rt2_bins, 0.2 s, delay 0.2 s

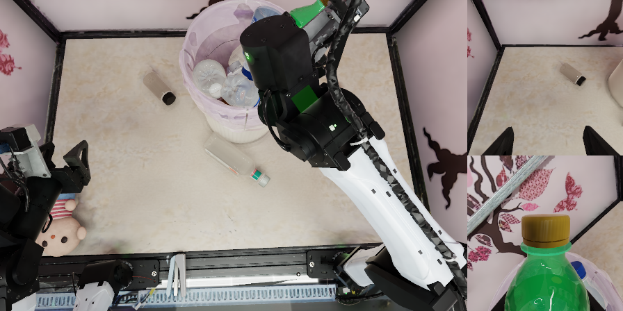R 450 -119 390, 90 -26 -34, -42 -74 -53, 56. L 293 323 270, 87 -1 -49, -1 -100 0, 65. Camera 155 -2 759, 22 -1 -98, -4 -100 1

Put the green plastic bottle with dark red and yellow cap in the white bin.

0 130 130 120 125 132 129 213 128 128 128 128 128 128 75
